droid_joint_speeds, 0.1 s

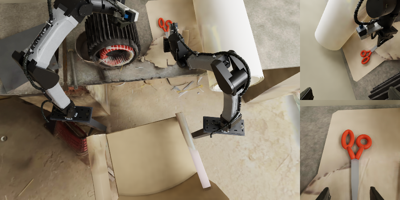R joints 42 118 67 21 21 16, 447 -83 75, 84 27 -47, 27 -96 -6, 51. L joints -32 102 116 -50 24 82, 372 87 352, 41 -73 -55, -61 23 -76, 93. Camera -159 -24 947, 27 2 -96, 8 -100 0

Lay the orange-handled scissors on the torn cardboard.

[0.03, -0.21, 0.00, -0.27, 0.02, 0.00, 0.44, 0.00, -0.01, -0.02, 0.00, 0.00, 0.00, 0.00]
